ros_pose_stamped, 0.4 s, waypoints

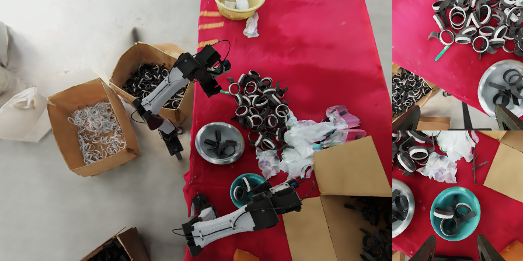R 255 -241 298, 44 3 -90, 8 -100 0, 50. L 277 276 319, 47 1 -88, -1 -100 -1, 92. Camera 0 -114 1103, 13 27 -95, 90 -44 0
right_pose: {position: {x: 0.2549, y: -0.2409, z: 0.2978}, orientation: {x: -0.973, y: -0.039, z: -0.228, w: 0.009}}
right_gripper: {position: 0.0499}
left_pose: {position: {x: 0.2767, y: 0.2765, z: 0.3186}, orientation: {x: -0.970, y: 0.005, z: -0.241, w: 0.005}}
left_gripper: {position: 0.0922}

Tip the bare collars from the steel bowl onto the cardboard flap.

right_pose: {position: {x: 0.2037, y: -0.1586, z: 0.2568}, orientation: {x: -0.916, y: -0.265, z: -0.298, w: -0.044}}
right_gripper: {position: 0.0487}
